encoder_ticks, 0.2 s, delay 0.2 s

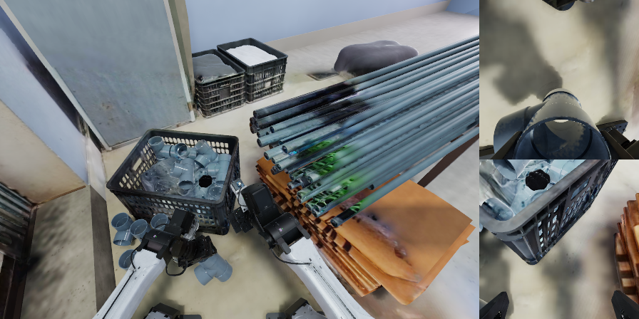R joints 31 68 75 -51 5 -4, 292 -51 284, 65 30 -70, 50 -86 10, 94. L joints -18 64 54 -65 20 -35, 188 89 152, 13 -40 -91, 21 -88 42, 67. Camera -49 -46 888, 68 1 -73, -2 -100 -3
2399,2826,2896,1471,2100,2003,94,1844,2771,2663,1307,2277,1655,67

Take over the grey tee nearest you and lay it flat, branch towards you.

2233,2623,2585,1538,1781,1579,95,1891,2808,2671,1385,2448,1343,54
